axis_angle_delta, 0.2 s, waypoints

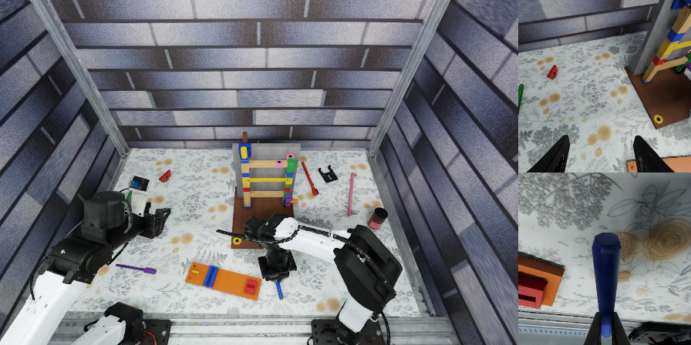R 138 -109 47, -22 -4 -97, 22 -97 -1, 11. L 258 226 262, 79 -25 -57, -30 -95 0, 60. Camera -122 -53 875, 64 0 -77, 0 -100 0

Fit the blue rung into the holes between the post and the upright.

right position: 4.9 1.5 3.3; rotation: 0.32 -0.70 -0.64 21.5; gripper: 0.0
left position: 0.0 0.0 0.0; rotation: 0.36 -0.86 -0.35 0.1; gripper: 6.1
